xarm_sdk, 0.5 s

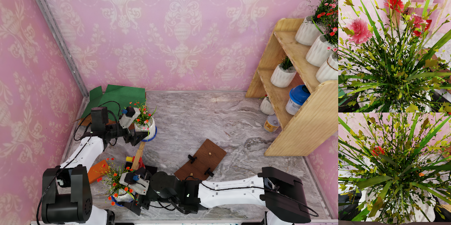R 109 219 183, 20 92 -35, 98 -21 0, 92. L 371 183 193, 44 -84 -32, -89 -46 0, 92. Camera -117 69 891, 62 0 -78, 0 -100 0
right.set_servo_cartesian([108.6, 218.9, 182.6, -179.2, -69.7, 77.1])
right.set_gripper_position(850)
left.set_servo_cartesian([370.7, 183.1, 193.2, -180.0, -71.3, -62.4])
left.set_gripper_position(850)

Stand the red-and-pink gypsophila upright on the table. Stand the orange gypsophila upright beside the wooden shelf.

right.set_servo_cartesian([114.0, 227.1, 179.5, -179.3, -69.7, 76.9])
left.set_servo_cartesian([378.9, 177.3, 179.9, -181.0, -70.0, -59.5])
